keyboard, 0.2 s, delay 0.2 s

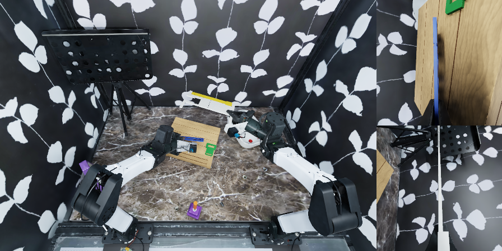R 181 560 525, -74 1 67, 14 -98 16, 4. L -22 725 502, 49 55 68, -7 80 -59, 4. Camera 871, 1 78 63, 100 -1 0

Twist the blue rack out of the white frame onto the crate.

R> a1 s1 k9 q2 j7 x4 L> z11
